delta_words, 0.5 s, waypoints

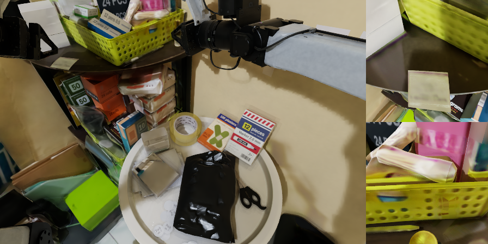R -15 212 507, -68 26 69, 71 1 70, 17. L -320 198 404, 10 65 76, 99 1 -14, 74. Camera 534, 0 73 68, 100 1 0

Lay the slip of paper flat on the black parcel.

R right 18 down 28 near 62 cw 5 close 4 L right 6 down 29 away 46 tipaway 1 ccw 1 open 1
